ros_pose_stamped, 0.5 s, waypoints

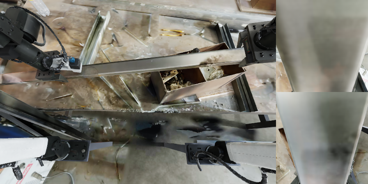R 297 -324 246, 19 -16 -97, -98 -5 -18, 48. L 285 298 132, 9 -16 -98, -100 -3 -9, 47. Camera 49 -3 551, 37 1 -93, 2 -100 0
right_pose: {position: {x: 0.2971, y: -0.3243, z: 0.2461}, orientation: {x: -0.714, y: 0.689, z: -0.123, w: 0.008}}
right_gripper: {position: 0.0483}
left_pose: {position: {x: 0.2854, y: 0.2978, z: 0.1318}, orientation: {x: 0.713, y: -0.695, z: 0.090, w: 0.027}}
left_gripper: {position: 0.0471}

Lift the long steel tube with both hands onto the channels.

right_pose: {position: {x: 0.2930, y: -0.3270, z: 0.2582}, orientation: {x: -0.703, y: 0.698, z: -0.135, w: 0.020}}
right_gripper: {position: 0.0059}
left_pose: {position: {x: 0.3020, y: 0.2960, z: 0.1562}, orientation: {x: 0.703, y: -0.698, z: 0.133, w: -0.018}}
left_gripper: {position: 0.0018}
